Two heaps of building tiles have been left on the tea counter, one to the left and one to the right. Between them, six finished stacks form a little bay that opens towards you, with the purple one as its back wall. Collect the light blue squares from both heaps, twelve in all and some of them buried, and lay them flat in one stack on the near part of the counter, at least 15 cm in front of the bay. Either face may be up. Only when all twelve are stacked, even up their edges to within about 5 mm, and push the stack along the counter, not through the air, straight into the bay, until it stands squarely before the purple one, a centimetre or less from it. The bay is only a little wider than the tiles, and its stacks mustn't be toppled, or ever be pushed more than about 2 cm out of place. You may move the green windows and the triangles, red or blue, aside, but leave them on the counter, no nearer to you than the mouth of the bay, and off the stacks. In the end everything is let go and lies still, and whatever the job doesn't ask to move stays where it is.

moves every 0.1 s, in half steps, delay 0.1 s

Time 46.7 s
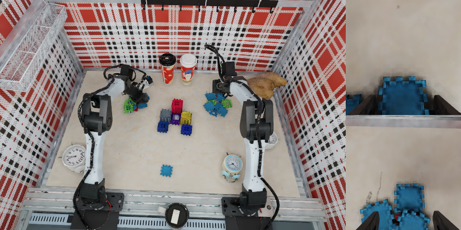C557 R561723437500581559600499501062 L457735429542585532554505416064

R508528510494498500500 L502492500
R510526502494500500500 L502492500
R510524502 L500492500
R510522504 L500494500
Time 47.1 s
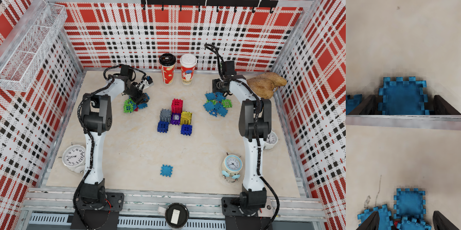C557 R561725439499582557600499503062 L457735429542584533554506416064

R510522504 L502494500
R508522502 L500494500
R506516500 L500494500
R502508500 L500494500500500500472
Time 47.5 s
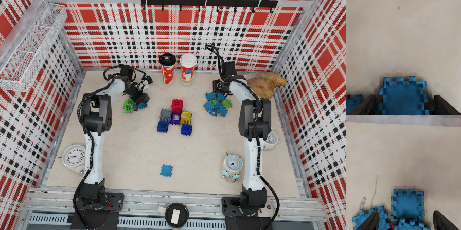C557 R562727439500583556600499502062 L457735429542584533554506416064

L500494500500500500472
L500494500500500500485
L500494500500500500489
L502494500500500500489
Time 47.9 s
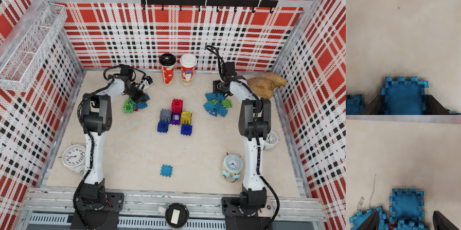C557 R562728439500583556600499502062 L457735429542584533554506416049

L502494500500500500489
L500494500
L502494500
L502494502
L502494502
L502484504
